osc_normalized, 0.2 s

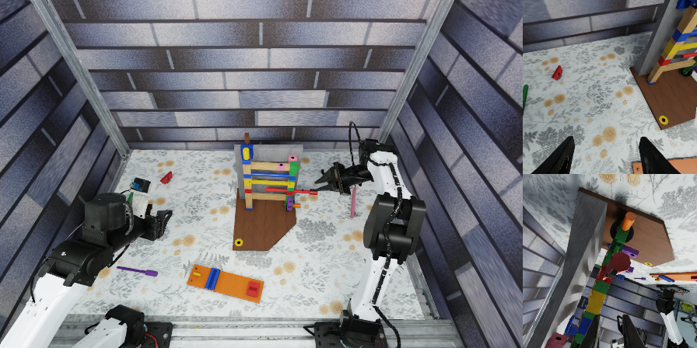R 407 -247 179, 14 77 -62, -93 -12 -35, 22. L 258 226 262, 79 -25 -57, -30 -95 0, 60. Camera -122 -53 875, 64 0 -77, 0 -100 0

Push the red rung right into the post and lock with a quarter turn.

[0.081, -0.001, -0.031, -0.034, 0.218, -0.114, 0.55, 0.000, 0.000, 0.000, 0.000, 0.000, 0.000, -0.30]
